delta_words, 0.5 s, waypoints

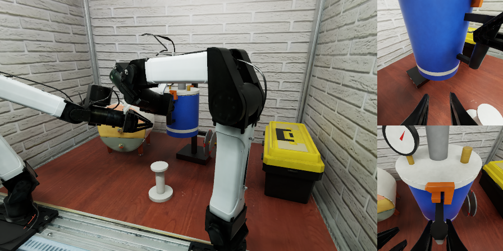R -68 167 674, 39 40 83, 90 1 -43, 18. L -149 235 711, 90 28 34, 36 -1 -93, 29. Camera 462, 0 32 95, 100 0 0

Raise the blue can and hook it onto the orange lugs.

R right 2 down 6 near 1 tipnear 1 open 27 L tipaway 0 open 1
